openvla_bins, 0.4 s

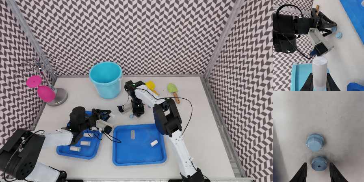R 9 141 1000, 4 64 77, -17 -75 64, 40. L -154 126 883, 72 -28 63, -13 85 52, 22. Camera 881, -1 -64 -77

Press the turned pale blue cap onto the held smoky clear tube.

128 129 128 128 128 128 110 128 128 128 128 128 128 48
